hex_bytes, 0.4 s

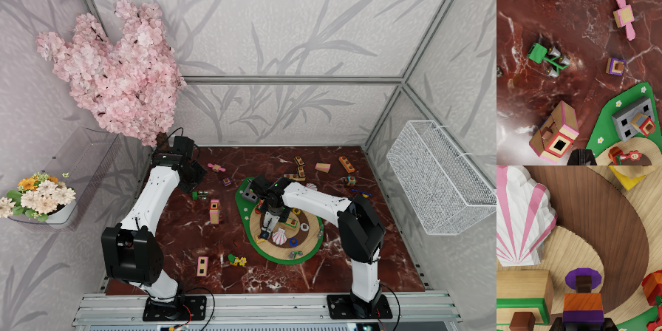R 111 819 435, 9 97 23, -90 -2 43, 25. L -182 692 505, 12 90 43, 69 -39 61, 0. Camera 882, 0 77 64, 100 0 0

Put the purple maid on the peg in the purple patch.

8088108327FF819819FFF800800800800800800FFF
